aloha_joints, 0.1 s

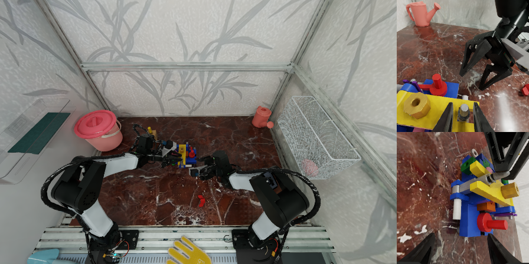R joints 28 97 34 27 -26 -70, 320 -53 57, 45 73 -52, 73 3 68, 67. L joints -19 105 53 10 59 32, 339 38 111, 9 -94 -33, -99 -13 7, 22. Camera -53 -57 797, 64 0 -77, 0 -100 0
[-0.331, 1.826, 0.925, 0.181, 1.033, 0.564, 0.23, 0.486, 1.692, 0.591, 0.478, -0.445, -1.215, 0.71]

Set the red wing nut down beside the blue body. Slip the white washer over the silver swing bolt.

[-0.331, 1.824, 0.920, 0.186, 1.025, 0.571, 0.24, 0.579, 1.583, 0.821, -0.036, -0.353, -1.103, 0.74]
